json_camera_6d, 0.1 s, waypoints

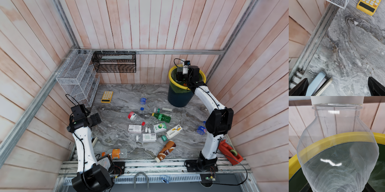R 283 -179 917, -16 -49 86, 99 -6 15, 54. L -357 171 771, -25 15 96, 88 -37 29, 90. Camera 895, 1 -62 -78
{"right": {"position": [0.283, -0.179, 0.917], "rotation": [0.016, -0.872, -0.489, 0.987, -0.063, 0.146], "gripper": 0.054}, "left": {"position": [-0.357, 0.171, 0.771], "rotation": [-0.399, -0.916, 0.039, 0.883, -0.372, 0.285], "gripper": 0.090}}

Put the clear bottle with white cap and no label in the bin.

{"right": {"position": [0.286, -0.201, 0.894], "rotation": [0.014, -0.814, -0.580, 0.987, -0.081, 0.137], "gripper": 0.014}, "left": {"position": [-0.356, 0.171, 0.771], "rotation": [-0.397, -0.917, 0.038, 0.882, -0.370, 0.293], "gripper": 0.091}}
